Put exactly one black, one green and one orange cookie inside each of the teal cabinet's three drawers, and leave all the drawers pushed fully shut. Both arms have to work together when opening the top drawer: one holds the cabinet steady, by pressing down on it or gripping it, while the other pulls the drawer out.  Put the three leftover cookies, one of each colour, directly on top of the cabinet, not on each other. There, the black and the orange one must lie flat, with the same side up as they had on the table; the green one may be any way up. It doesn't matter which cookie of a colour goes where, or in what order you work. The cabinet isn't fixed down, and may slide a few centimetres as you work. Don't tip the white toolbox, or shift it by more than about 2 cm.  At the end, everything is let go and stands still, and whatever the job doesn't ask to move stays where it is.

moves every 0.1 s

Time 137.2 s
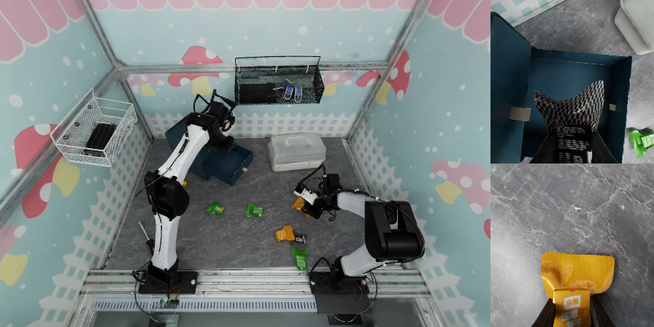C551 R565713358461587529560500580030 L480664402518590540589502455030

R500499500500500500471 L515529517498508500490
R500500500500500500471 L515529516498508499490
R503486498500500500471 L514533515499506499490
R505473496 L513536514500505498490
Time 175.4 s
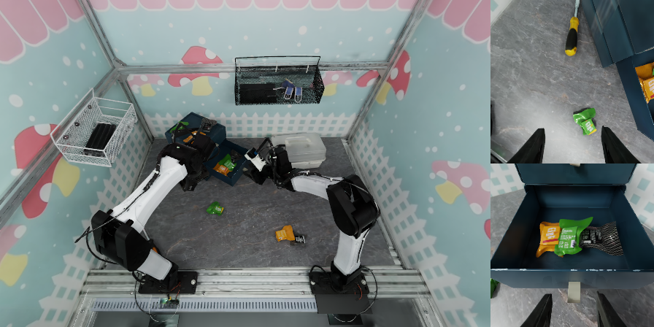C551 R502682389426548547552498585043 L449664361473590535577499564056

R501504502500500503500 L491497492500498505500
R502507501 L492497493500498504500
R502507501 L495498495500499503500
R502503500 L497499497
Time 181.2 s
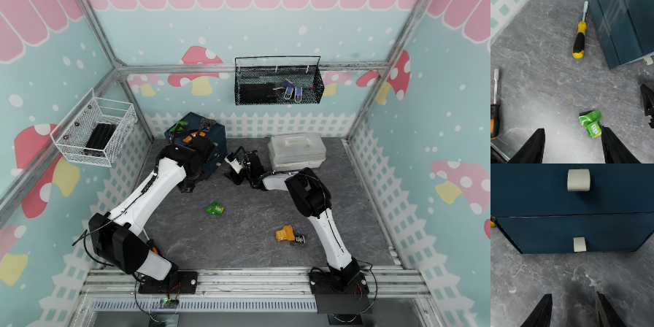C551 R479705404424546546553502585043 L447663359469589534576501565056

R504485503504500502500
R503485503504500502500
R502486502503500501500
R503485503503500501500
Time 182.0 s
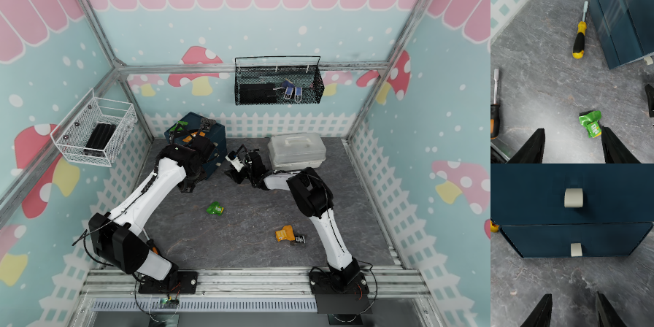C551 R479701404423543547553500585043 L447663359469589534576501565056

R500497501
R500502500
R500504499
R500504499
R500503499
R500503500
R500503500
R500502500
R500502500
R500502500
R488505508
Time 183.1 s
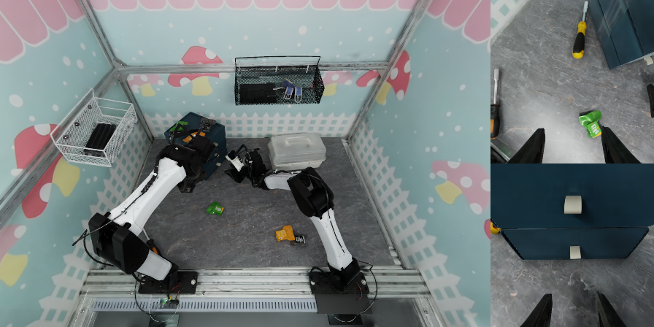C551 R479700405423543548553499585043 L447663359469589534576501565056

R476508517499499500500
R470510523
R473518518497499498500
R478525507495499496500
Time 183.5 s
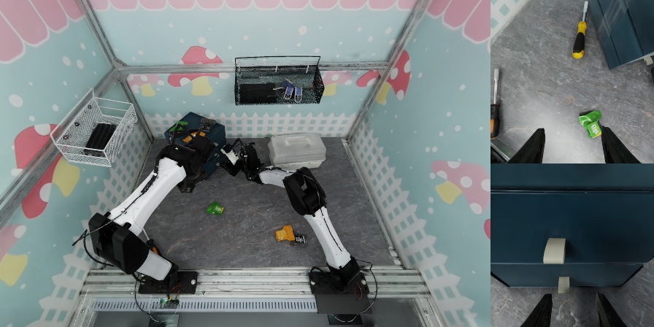C551 R472697413422538549552497585043 L447663359469589534576501565056

R480524503494499496500
R480521504495500497500
R485519502496500497500
R491519500496501497500
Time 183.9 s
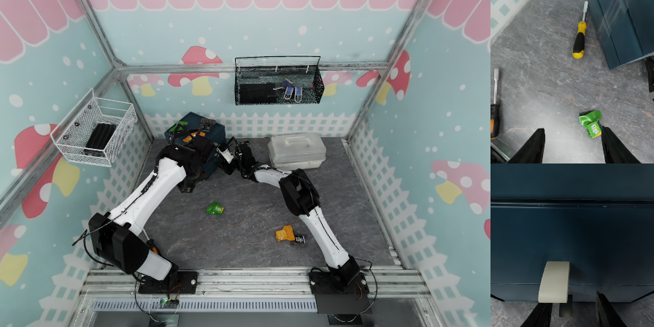C551 R467698415421539548551498586043 L447663359469589534576501565056

R496520497495501497500
R497519497496501497500
R497518498496501498460
R497517498496501498460
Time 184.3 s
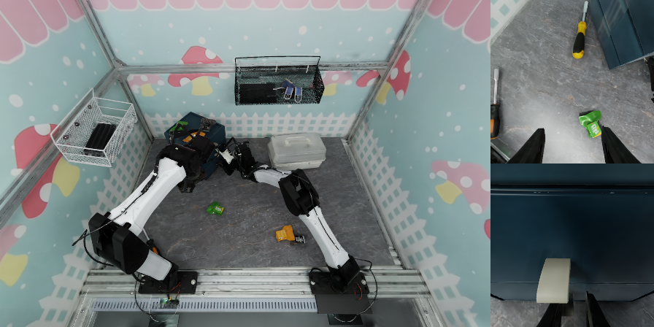C551 R467700415422540548551498586012 L447663359469589534576501565056

R497515498497501498477
R498511497497500498500
R499511497497500498500
R501511498497500498500
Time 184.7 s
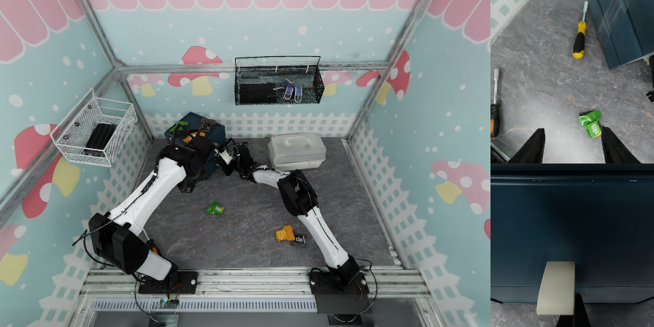C551 R466700415422541548552499586000 L447663359469589534576501565056

R502510498497500498500
R502510497498500498500
R509510493
R516510489
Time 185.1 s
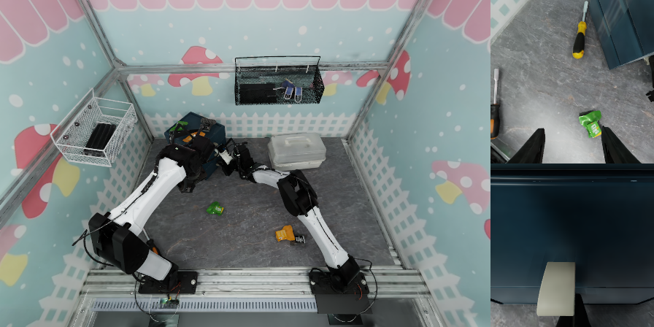C551 R466700415422539548552498586000 L447663359469589534576501565056

R528510481497500498500
R539509476496500497500
R537509478496500497500
R533508480496499497500
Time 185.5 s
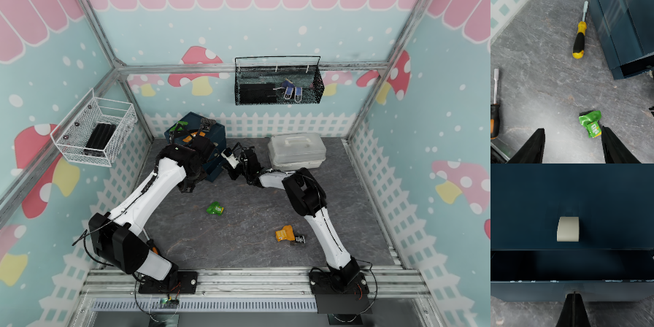C551 R474700409422539549553498585000 L447663359469589534576501565056

R530508482497499498500
R537508479497499497500
R542508474497499497500
R540507475497498497500
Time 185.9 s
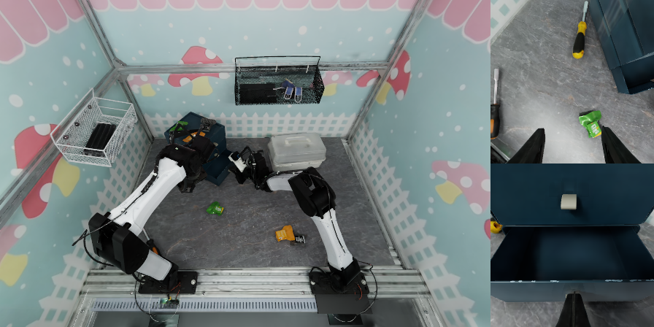C551 R483700403422539549553499585000 L447663359469589534576501565056

R541507475497498497500
R542507475497498497500
R544507473497499497500
R539506477497499497500
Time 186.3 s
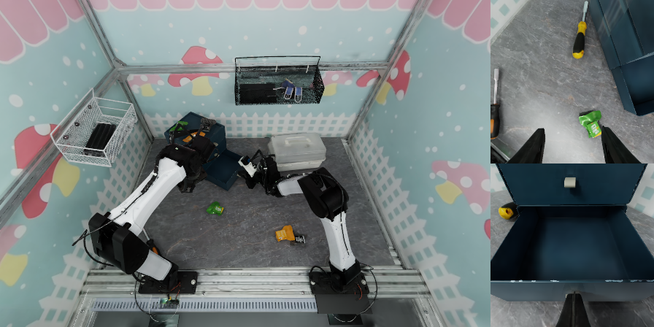C551 R494701397422539548552499585000 L447663359469589534576501565056

R533506480498499498500
R523506487
R516506491498500497500
R511506494498500497500
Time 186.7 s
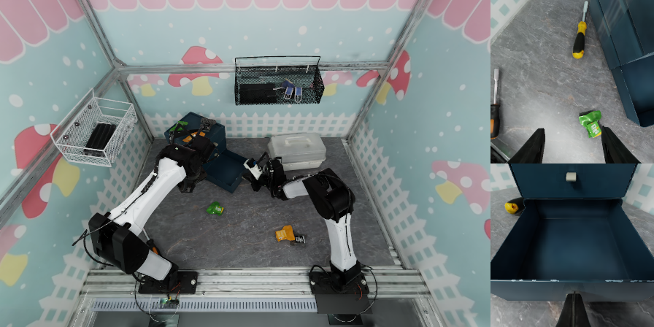C551 R499701394421539547551499586000 L447663359469589534576501565056

R511506494497500497500
R511506494497500497540
R511507494497501497540
R510505497498501497533
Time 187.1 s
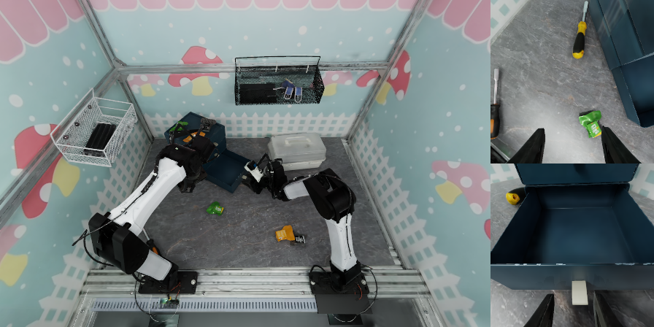C551 R501706391423545544551503586041 L447663359469589534576501565056

R505495503502501500507
R496479509507500503500
R493475509509499504500
R493476509508499504500
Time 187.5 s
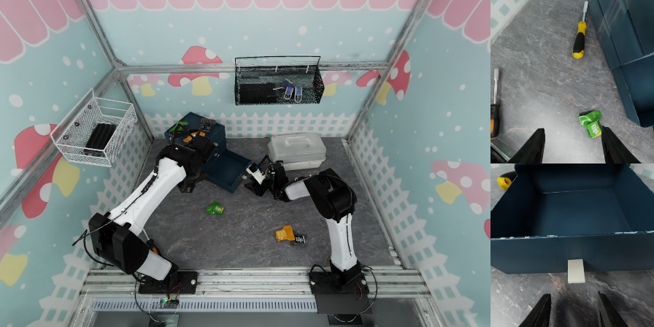C551 R503708390424548544552504585045 L447663359469589534576501565056

R494476509508500504500
R506474500506499504511
R520476489504499502511
R529482478501498501506
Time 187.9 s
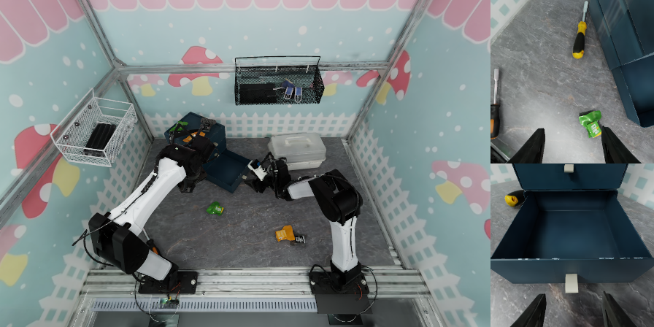C551 R506699391423542548552499585056 L447663359469589534576501565056

R530487469497495496500 L505506499500498500500
R524490463493490493500 L509511498499496499500
R519492458491487490500 L512516498499494499500
R518496451488485487500 L512521497498492500500
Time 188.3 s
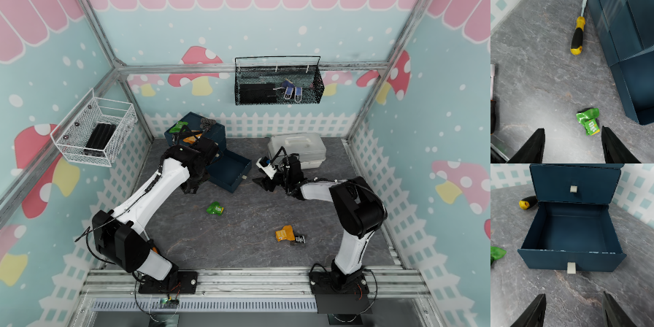C551 R513687385422543545547494588056 L450665358469589533575501566056

R519504446485484485500 L513522497499491500500
R518510448484484484500 L512520497500491500500
R520512447484484483500 L512519498501490499500
R520511446485483483500 L512520498501489499500
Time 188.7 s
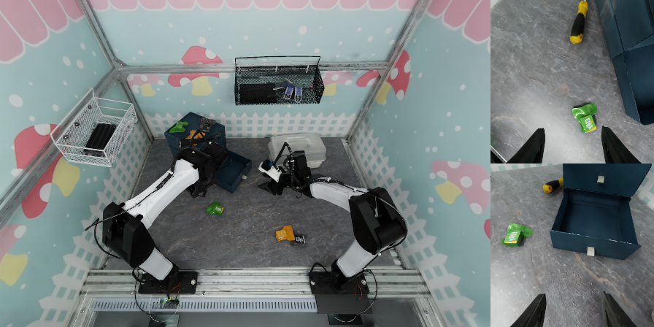C551 R518683373424556533535493594056 L455671357468590530570502571056

R518512449486484485500 L511519498501490500500
R519514446487484484500 L512520498500490500500
R521516444487483484500 L512521498500490500500
R520516448488485485500 L510519498501491500500
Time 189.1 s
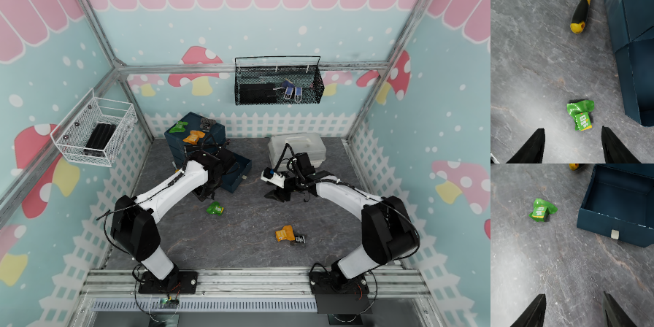C551 R523683361429568519520494598056 L460676357466590526565502576056

R520516450489486485500 L515525496500489500500
R520518451490486485500 L520530495500486499500
R522519450491486484500 L525535494500485499500
R522522447491485483500 L527538493500483498500
